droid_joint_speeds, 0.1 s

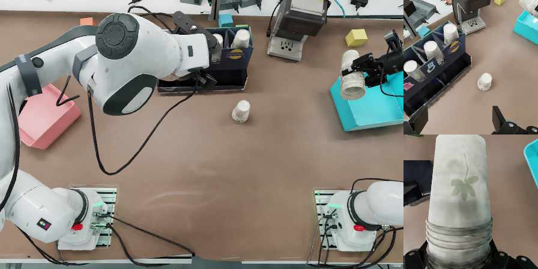R joints -8 -10 -5 -137 40 113 -16, 451 -481 258, 1 62 -79, -30 -75 -59, 74. L joints -32 -23 -19 -130 -4 139 -8, 351 74 447, 39 -36 -85, -68 -74 0, 88. Camera -34 79 1033, 32 -2 -95, 0 -100 2

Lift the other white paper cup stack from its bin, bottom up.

[0.30, 0.11, 0.08, -0.04, 0.48, -0.11, -0.90, 0.61, 0.00, 0.00, 0.00, 0.00, 0.00, 0.00, 0.00, 0.00]
